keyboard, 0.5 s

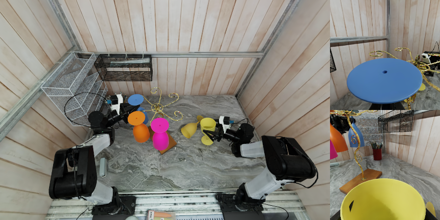R 242 636 405, -87 2 48, 48 4 87, 80. L -140 489 432, 86 -17 49, 49 0 -87, 11. Camera 801, 0 77 63, 100 0 0

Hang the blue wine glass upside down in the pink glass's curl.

R> f13 x5 L> a5 w14 i1 e1 x6
